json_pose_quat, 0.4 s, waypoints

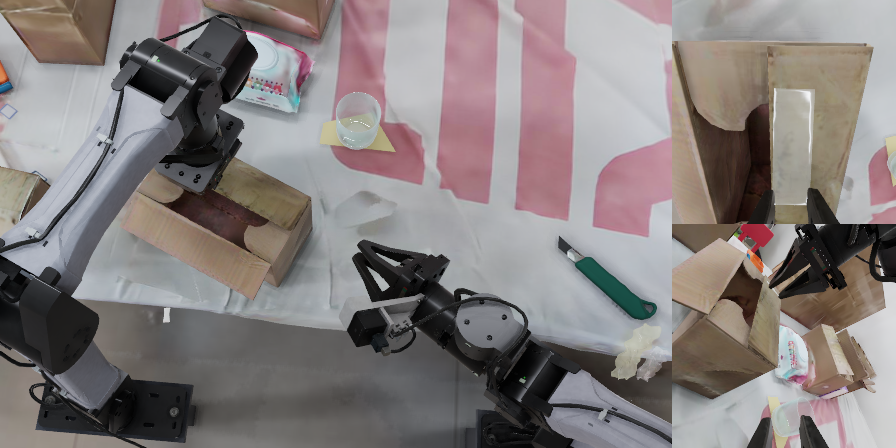R 201 -21 195, 59 79 -18, 57 -25 78, 19. L 301 185 179, 2 2 -100, 92 -38 1, 22. Camera -5 10 978, 30 1 -96, 8 -100 2
{"right": {"position": [0.201, -0.021, 0.195], "rotation": [0.002, -0.464, -0.612, -0.641], "gripper": 0.019}, "left": {"position": [0.301, 0.185, 0.179], "rotation": [0.002, -0.831, -0.556, -0.015], "gripper": 0.022}}

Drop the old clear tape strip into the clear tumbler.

{"right": {"rotation": [0.001, -0.463, -0.612, -0.641], "gripper": 0.020}, "left": {"position": [0.298, 0.185, 0.207], "rotation": [-0.023, -0.838, -0.545, -0.017], "gripper": 0.019}}
